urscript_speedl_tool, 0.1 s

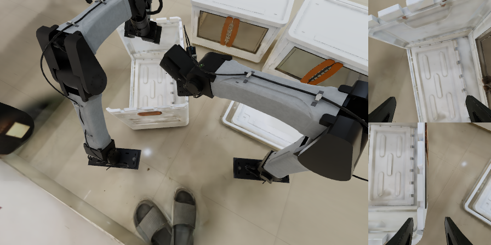R 12 480 297, -4 86 51, 100 0 7, 42. L -184 487 545, -15 88 44, 97 22 -10, 92. Camera 821, -3 95 30, 100 3 0

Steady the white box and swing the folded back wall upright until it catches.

speedl(in_tool([-0.015, -0.023, 0.000, 0.01, 0.02, 0.00]), a=5) # right
rq_move(139) # right
speedl(in_tool([0.005, 0.018, 0.011, 0.00, 0.00, 0.00]), a=5) # left
rq_move(0) # left
